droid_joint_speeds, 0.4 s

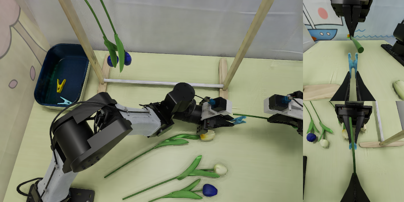R joints -13 91 67 -73 -33 -102, 261 -276 120, 3 55 -83, 100 -6 -1, 0. L joints -49 130 66 48 44 10, 263 -176 69, -8 -98 -20, -100 7 2, 14. Camera 60 -2 715, 36 9 -93, 10 -99 -6

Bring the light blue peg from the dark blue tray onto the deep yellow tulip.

[0.00, 0.22, -0.01, 0.00, 0.00, 0.00, 1.00, 0.00, 0.00, 0.00, 0.00, 0.00, 0.00, 0.92]
